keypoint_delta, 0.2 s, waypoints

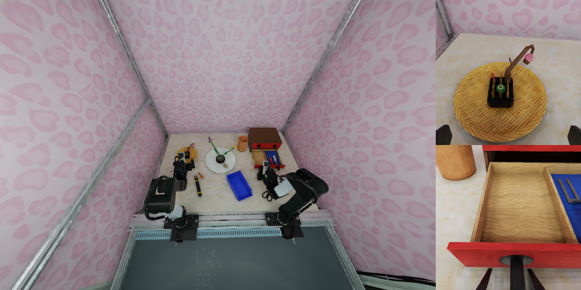R 324 847 468, -1 43 90, 100 0 1, 28. L -243 777 508, -9 33 94, 99 -4 11, 94. Camera 887, 0 77 64, 100 1 0

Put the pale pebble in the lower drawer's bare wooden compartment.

R501500500500501500509500498 L500500500
